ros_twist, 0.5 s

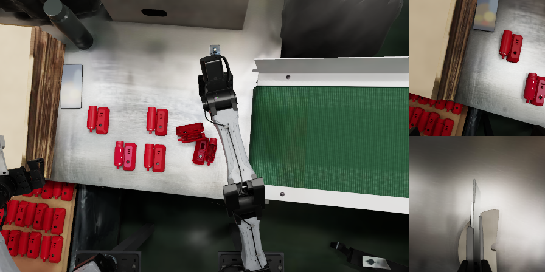R 597 -113 85, 52 1 -85, 2 -100 0, 12. L 308 368 294, 49 9 -87, 17 -98 -1, 94. Camera 286 -92 1083, 12 1 -99, 0 -100 -1

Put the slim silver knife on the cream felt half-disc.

right_twist: {linear: {x: 0.018, y: 0.003, z: -0.045}, angular: {x: 0.01, y: 0.01, z: 0.00}}
right_gripper: {position: 0.008}
left_twist: {linear: {x: 0.000, y: 0.000, z: 0.000}, angular: {x: 0.00, y: 0.00, z: 0.00}}
left_gripper: {position: 0.094}
